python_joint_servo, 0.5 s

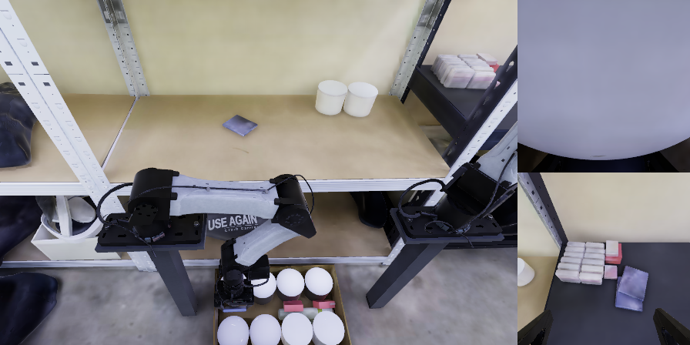R joints -64 90 95 -61 -49 -49, 274 -580 792, 84 0 -55, 1 -100 1, 95. L joints -85 193 60 42 12 -86, -22 161 79, -22 0 -98, 2 -100 -1, 70. Camera -316 121 974, 70 -5 -72, -4 -100 2
right.servo_j([-1.116, 1.576, 1.659, -1.067, -0.848, -0.853])
right.gripper.move(0.095)
left.servo_j([-1.475, 3.375, 1.049, 0.730, 0.216, -1.500])
left.gripper.move(0.070)

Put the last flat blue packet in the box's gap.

left.servo_j([-1.475, 3.354, 1.026, 0.735, 0.216, -1.500])
left.gripper.move(0.081)
